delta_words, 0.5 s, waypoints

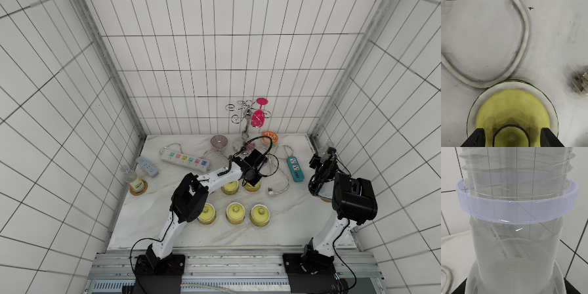R 530 752 565, 43 12 90, 90 -1 -43, 62. L 159 806 465, 35 88 32, 66 0 -75, 47. Camera 896, -1 77 64, 100 1 0

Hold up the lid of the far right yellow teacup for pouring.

R up 10 tipaway 1 close 2 L right 0 tipaway 0 close 1
